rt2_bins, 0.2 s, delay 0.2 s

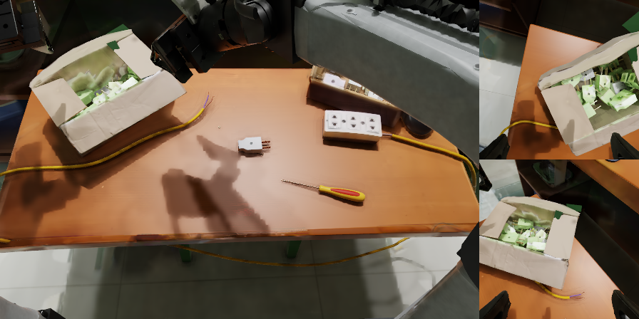R 414 70 208, 47 62 -63, 80 -60 1, 93. L 405 312 195, 34 4 -94, 24 -97 4, 92. Camera 28 3 564, 46 -3 -89, -4 -100 1

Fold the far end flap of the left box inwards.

0 128 128 128 129 128 128 1 128 128 129 128 128 128 2
